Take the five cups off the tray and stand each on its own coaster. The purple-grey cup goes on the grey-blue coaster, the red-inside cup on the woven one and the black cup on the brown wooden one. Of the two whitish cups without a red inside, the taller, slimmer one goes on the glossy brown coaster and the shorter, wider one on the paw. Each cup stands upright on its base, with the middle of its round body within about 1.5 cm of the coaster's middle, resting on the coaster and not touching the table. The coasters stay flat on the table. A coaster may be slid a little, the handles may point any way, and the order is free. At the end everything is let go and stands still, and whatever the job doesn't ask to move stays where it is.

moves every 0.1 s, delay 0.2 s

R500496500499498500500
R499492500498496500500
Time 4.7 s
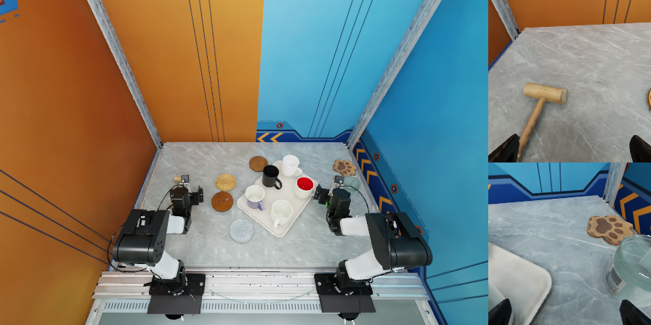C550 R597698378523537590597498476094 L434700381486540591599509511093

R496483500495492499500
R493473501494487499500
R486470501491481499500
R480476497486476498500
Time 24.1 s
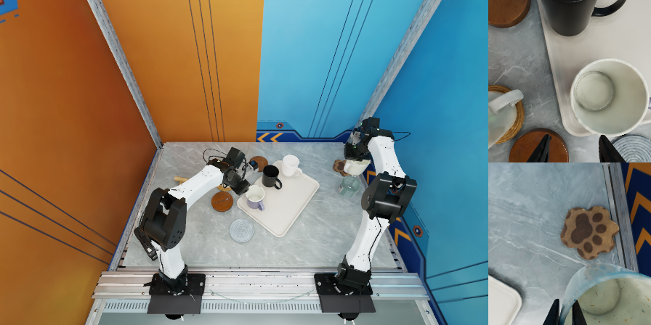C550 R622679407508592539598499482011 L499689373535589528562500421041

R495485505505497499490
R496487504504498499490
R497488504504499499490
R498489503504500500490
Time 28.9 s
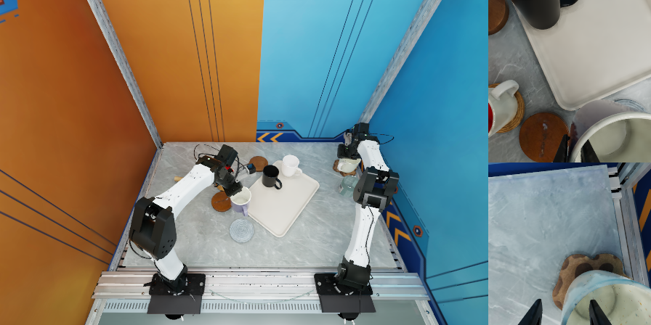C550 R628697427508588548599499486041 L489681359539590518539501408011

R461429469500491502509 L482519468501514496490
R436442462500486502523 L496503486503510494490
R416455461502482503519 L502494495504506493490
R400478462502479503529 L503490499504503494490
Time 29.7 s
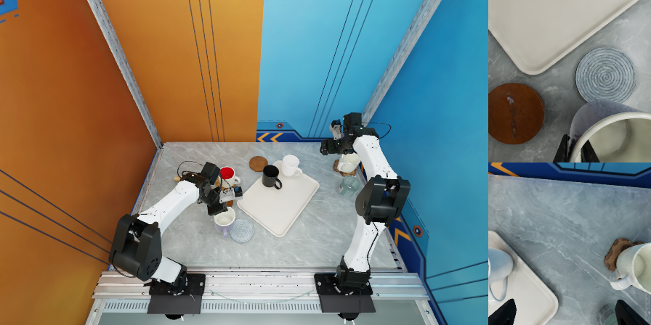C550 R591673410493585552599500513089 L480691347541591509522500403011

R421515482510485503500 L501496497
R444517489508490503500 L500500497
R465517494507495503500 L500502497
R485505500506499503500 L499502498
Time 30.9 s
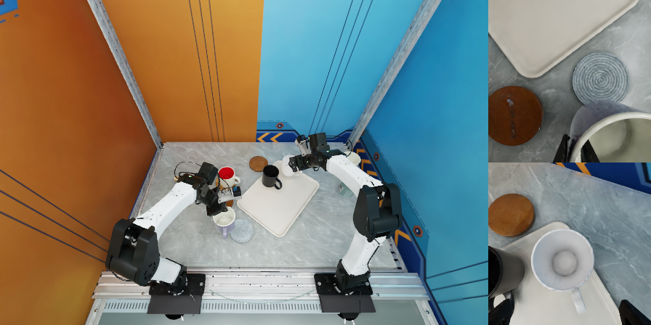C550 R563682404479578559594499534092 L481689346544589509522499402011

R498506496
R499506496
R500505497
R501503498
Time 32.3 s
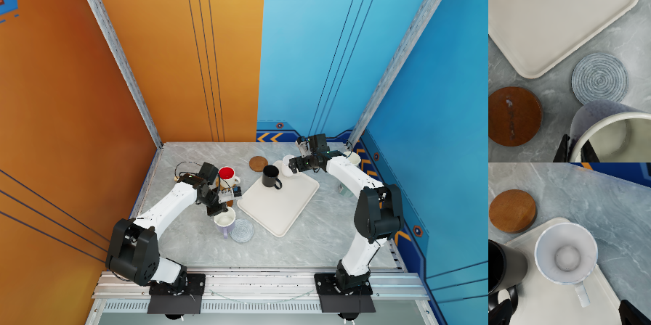C550 R562687401480580556594500533092 L485689344545589508520498402011

R492542524503499500500 L533525502501496501490
R487539538503498500500 L526526507502495501490
R484521546504498501500 L516518512504495500490
R483501549506498501500 L511511513505496499490
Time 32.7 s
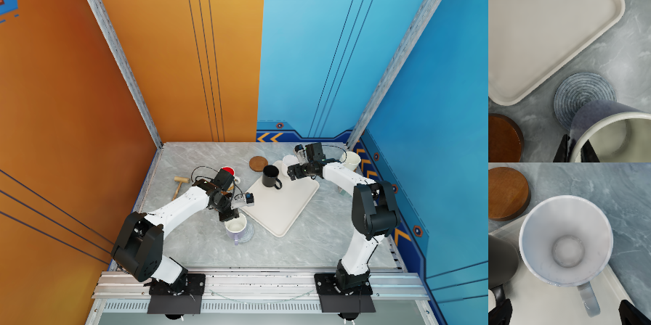C550 R561701403480582554594501534092 L493696341544590504519496402011

R486488544508498501500 L508504511505497499490
R488489535506499501500 L506501509504498499490
R493499520 L505501507503498500490
R496506511 L504501505
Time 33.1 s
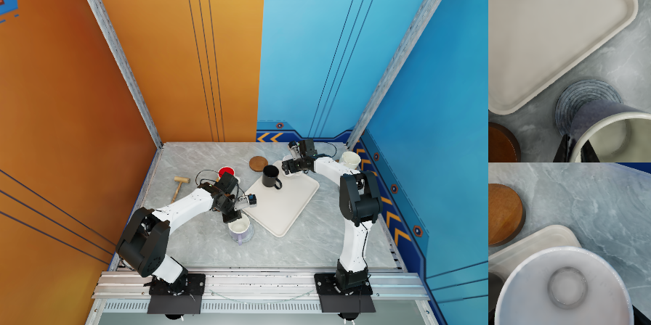C550 R557699416478578558594500535092 L495699343544589507521498402011

R498508505 L504502505
R499506505 L504502505
R498504506 L505504505
R498504506 L504506505
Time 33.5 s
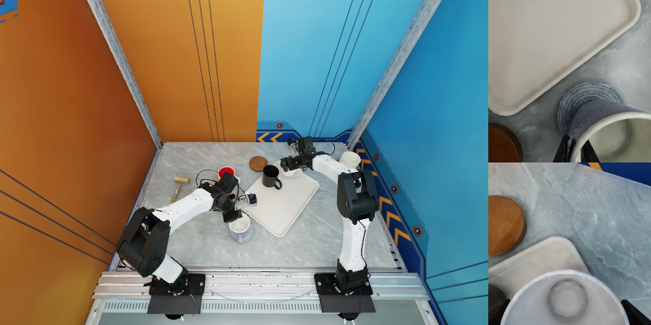C550 R556700417478579558594500535092 L496699344544589508522498402011

R498504505 L504507505
R499503502 L503508504
R500500502500499500460 L502505503501500500531
R500499501500499500460 L502502502501500500531
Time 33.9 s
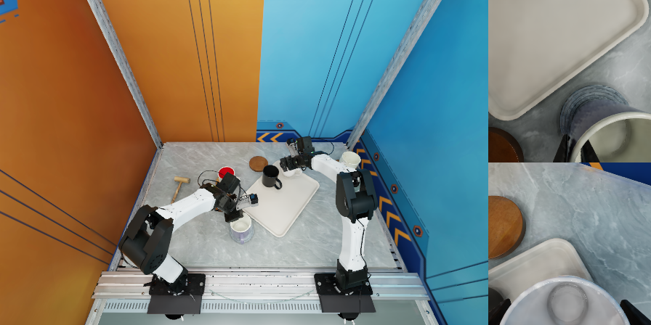C550 R556701418478579558594500535092 L497701345544590509523499403011

R500488501500500500460 L501501501501500500523
R500478501501500500460 L499501499
R500456501501500500460 L496493497
R500434503503500501490 L493484496
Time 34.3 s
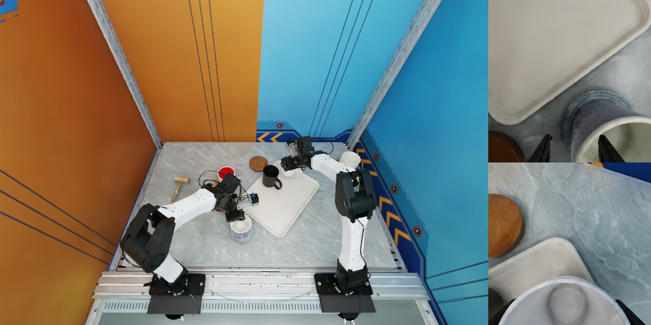C550 R556701417479581554594500535081 L498701346545589511523500403040

R499411506505500501490 L487465495
R499399504506500502490 L483446496
R489403491505496501490 L469443500502490499500
R479415479502492501490 L452451500501481499500
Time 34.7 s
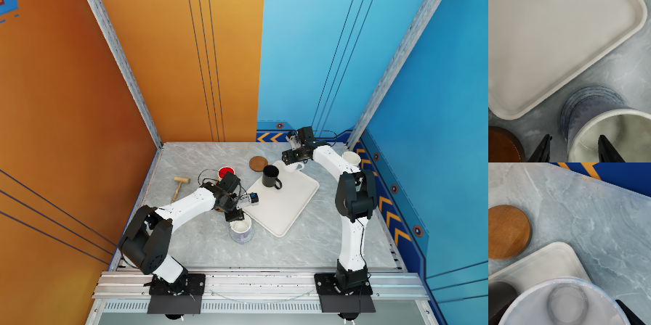C550 R556683420479580556594500535081 L497694346544589511523500403040

R461441462499487500490 L436469500500470500517
R446457452498483500490 L430480502499464500517
R437477446497480500490 L430491503499459500521
R434477444500478501490 L431496504499457500513
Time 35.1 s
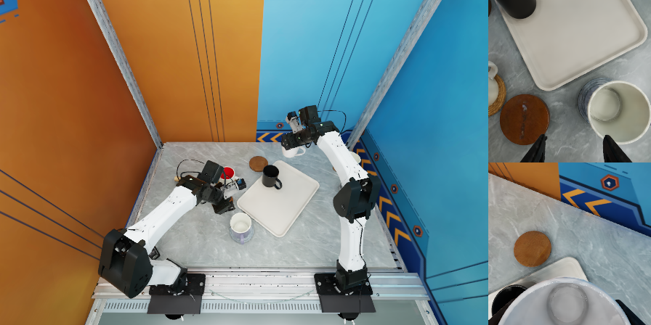C550 R546662415475579556590499543081 L482678349545585528547505412057

R435474448504477503490 L434498506500456500519
R437474449506477505490 L434497508501456499512
R439481451507477506490 L434497509502455499517
R438488454507477507490 L434497511503455499511
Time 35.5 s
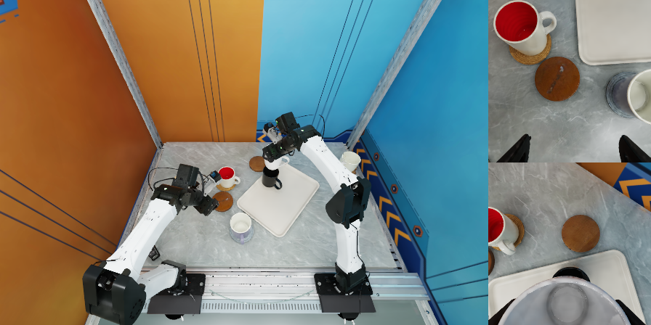C550 R523665397466584542577500563081 L462675351531583546580504440080

R439498459508478508490 L432496512504454499507
R439504464509478509490 L430496513505454499500
R447512471509481509490 L426495513505455499500
R454515478510483511490 L423495513506457499500
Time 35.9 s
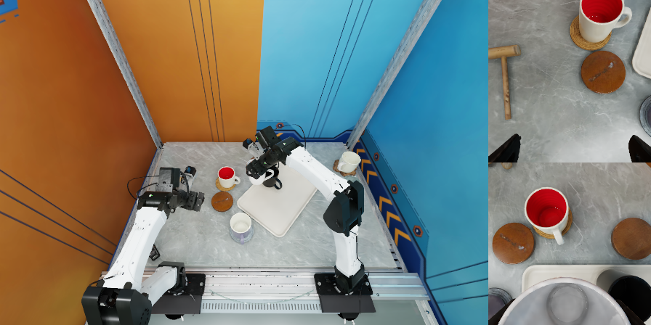C550 R504675381459586530561502579081 L443674355510581557598502481092

R466508490510487511490 L434495511505466500500
R476501498510490512490 L447496510504475501500
R482484506510494512490 L469495507503486502500
R486478508509496511490 L481493505503492502500
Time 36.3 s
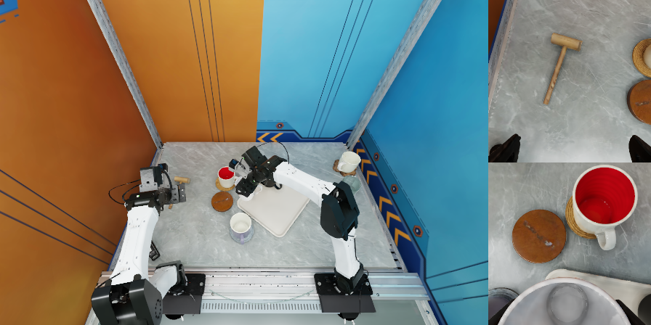C550 R495689373454585524549502587081 L422674358489580559598499520092

R489474506508497510490 L489492504503495503500
R491475505506497509490 L490492503503496503500
R492476503506497508490 L490492503502497503500
R493477502505497508490 L490493502502497503500
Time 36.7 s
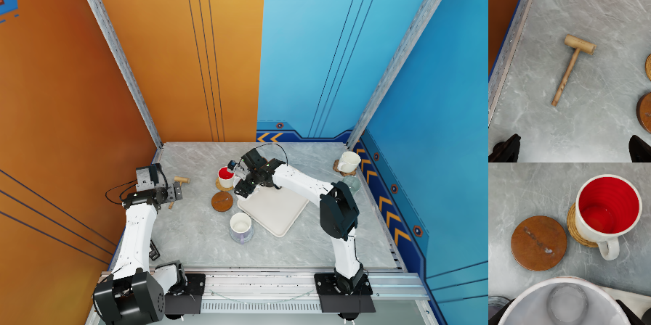C550 R493689374451583526548501588081 L421674358487579559597498523092

R494478502505498507490 L491493502502497503500
R497480501504499506490 L494495502501498503500
R498483502503499504490 L497497501
R499489502502500502490 L499498500
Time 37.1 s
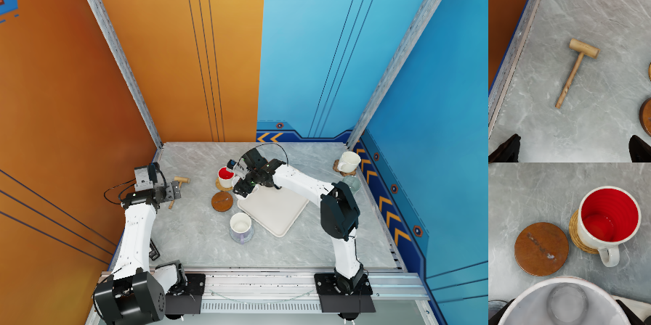C550 R492686374447581527546501589081 L419673359484578560597500525092

R499497501
hold
R501502501
R501502501
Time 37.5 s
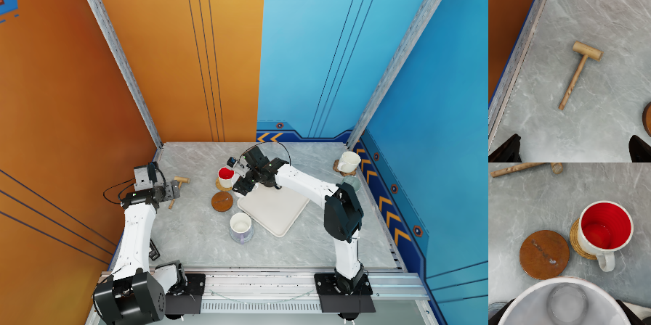C550 R491683374445579528546500589081 L418672359483578560597501526092

R501502501
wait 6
R497501500
R494501500
R481503498
R468508495
R453522490
R446535486497500498490
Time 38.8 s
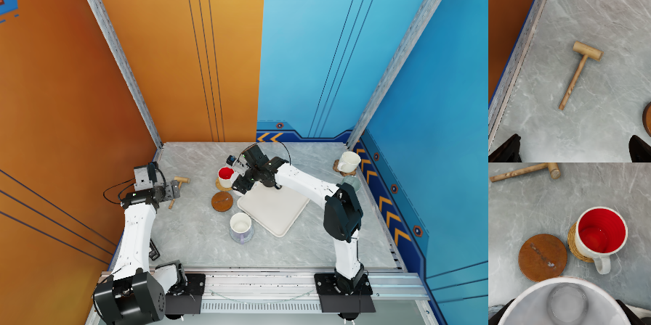C550 R488680375444577531546498589081 L418672359483578560597501526092

R453544489496501498490
R462545495497502498490
R477533503499503500490
R486520507501503501490
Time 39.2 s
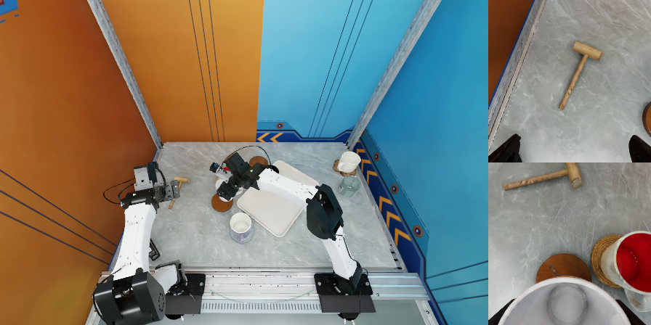C550 R472691369445580526543500590081 L418672359483578560597501526092

R492508509502503502490
R493503508502502502490
R494504506
R495506505
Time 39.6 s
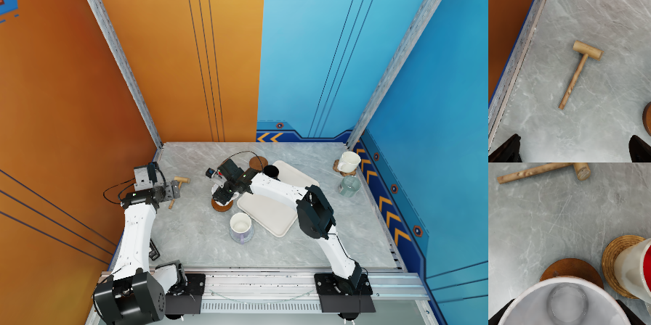C550 R469694370446580527544499590081 L418672359483578560597501526092

R496508504
R497509504
R496512504
R496512504
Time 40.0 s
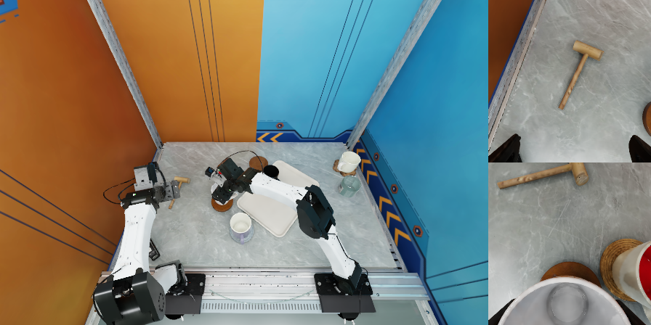C550 R469695371446579528545499589081 L418672359483578560597501526092

R496509504
R496506503
R497502502501500501514
R498502501500500501513
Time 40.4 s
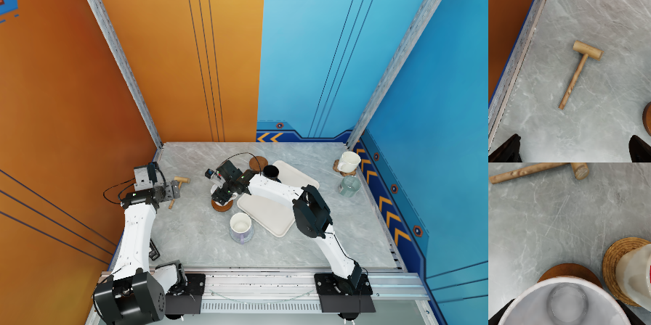C550 R468698372446579528545499589081 L418672359483578560597501526092

R501494500500500500512
R507491496
R515474490497500496500
R523458485496500495500
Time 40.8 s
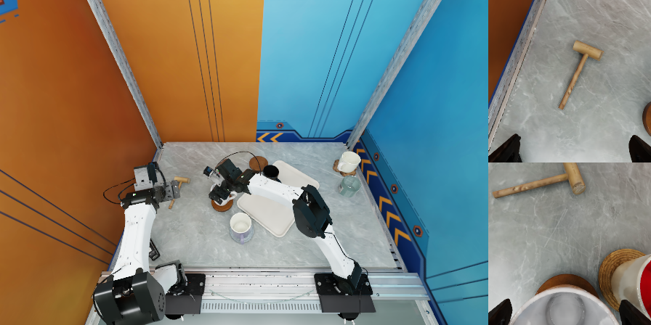C550 R465694374442576531545498589092 L418672359483578560597501526092

R536439488496504496500
R546425492497509497500
R567436502497514497500
R584456509497518496500
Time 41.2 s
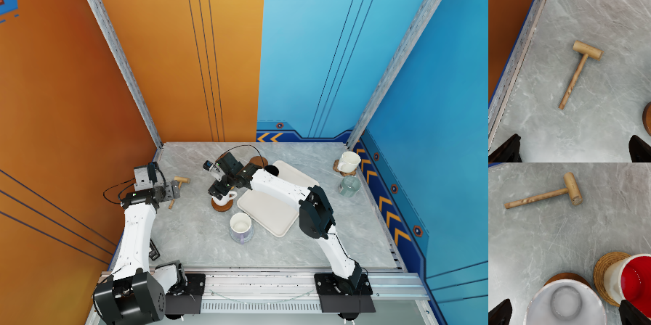C550 R469677373441574532547499588092 L418672359483578560597501526092

R597487513495521494500
R601509515494523493500
R596526516494523495500
R590531518496523497500
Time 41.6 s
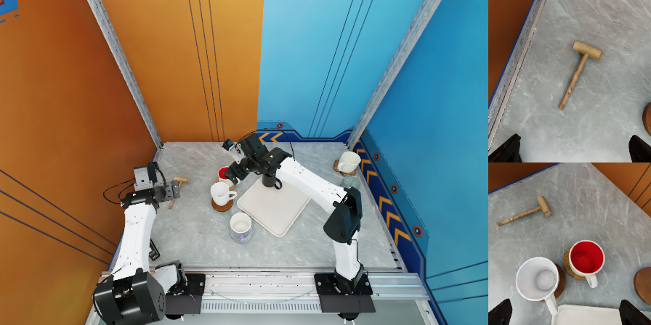C550 R494660379447571546564498577092 L418672359483578560597501526092

R584537518498522499500
R579540518500521500500
R566552514501519501500
R553560512501517501500
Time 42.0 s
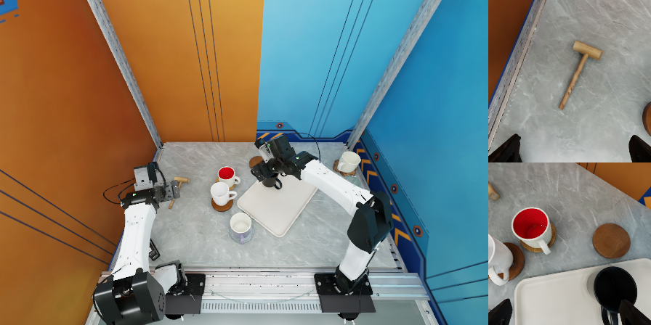C550 R522670386460573555581499559092 L418672359483578560597501526092

R532554506501512501500
R518543503501508501500
R508525501501505501500
R506519498499503500500
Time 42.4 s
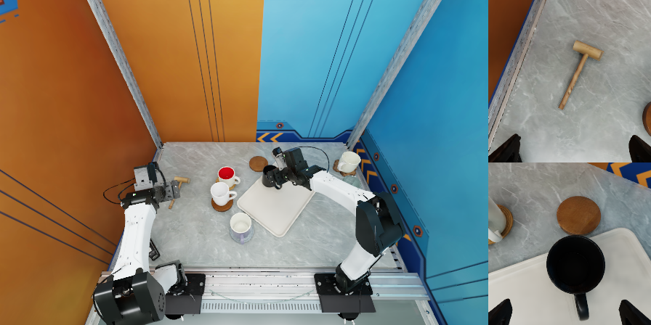C550 R534685389467571562588500547093 L418672359483578560597501526092

R507520495497502498500
R509523492495502496500
R510526490493501496500
R510528488492501495500
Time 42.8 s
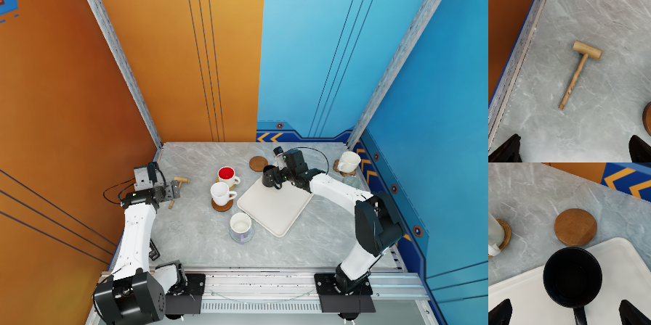C550 R533683392466566567589500546093 L418672359483578560597501526092

R509525489493501496500
R507517492494501497500
R505510495496501498500
R503504498
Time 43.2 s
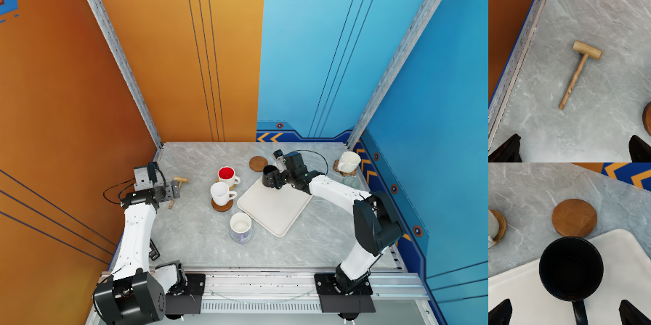C550 R535689389468571563589500545093 L418672359483578560597501526092

R501501499
hold
hold
hold
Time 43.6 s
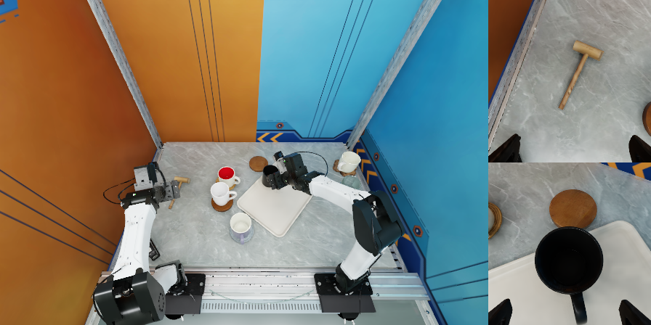C550 R536690389469572562590500545093 L418672359483578560597501526092

hold
hold
R499498501
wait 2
R499498501
R499501501
R500503501
R500513501
R500523502
R497534509
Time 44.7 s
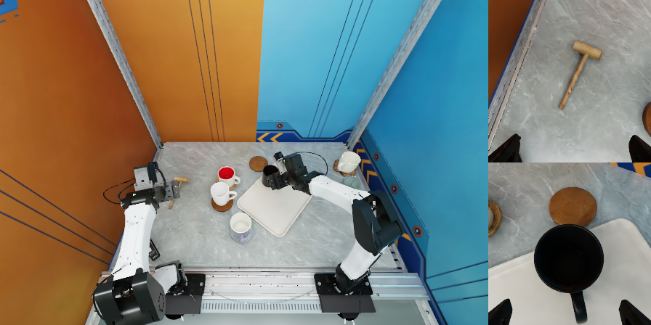C550 R536692389469572562590500545093 L418672359483578560597501526092

R494540517
R487525530
R483507538504500502500
R480488541506499503500
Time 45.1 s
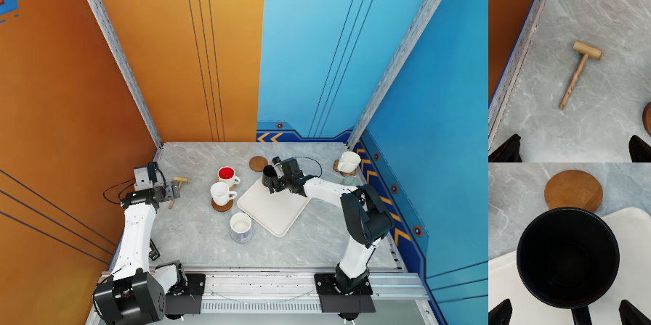C550 R535706391471576558590500544093 L418672359483578560597501526092

R482480538507499503500
R489487523504499502500
R495497511
R499503503
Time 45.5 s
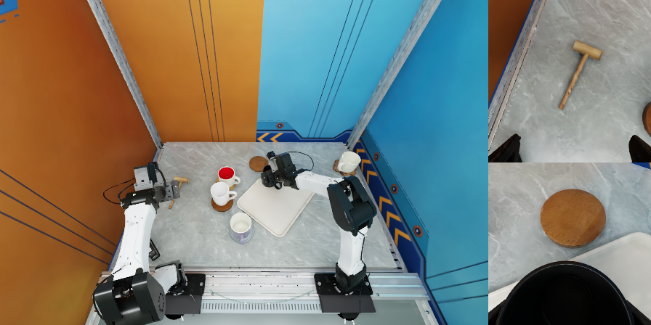C550 R529702404469571563590500544093 L418672359483578560597501526092

R500502501
hold
R499498502
R499498502
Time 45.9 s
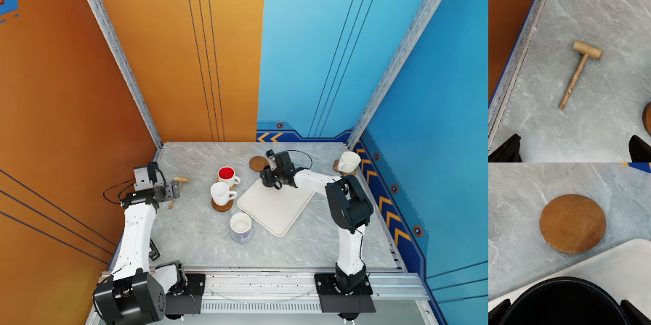C550 R529703404470572562590500544093 L418672359483578560597501526092

R499498502
R499499501500499500460
R500500500500500500460
R500491499500500499460
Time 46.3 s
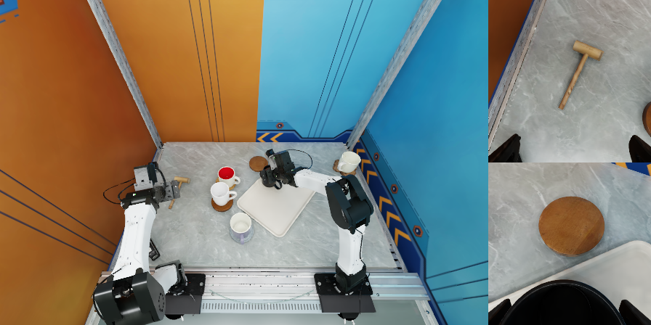C550 R529702404469572563590500544078 L418672359483578560597501526092

R500482498500500499460
R499469503500500500460
R497455509
R493454517504500502490
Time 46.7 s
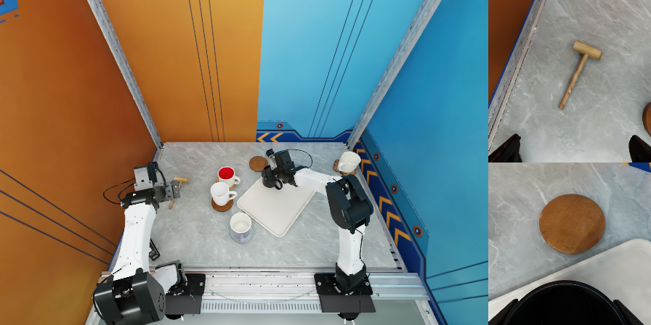C550 R530703403471575560590500544079 L418672359483578560597501526092

R490458524507501503490
R491472518506500502490
R495485510504500501490
R497489504503500501490
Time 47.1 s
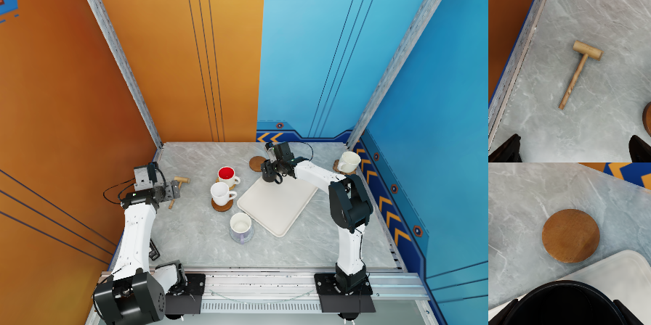C550 R528693408470574560590500544079 L418672359483578560597501526092

R497484505505500502490
R496479508507500503490
R495478509507500503490
R495478509507500503490
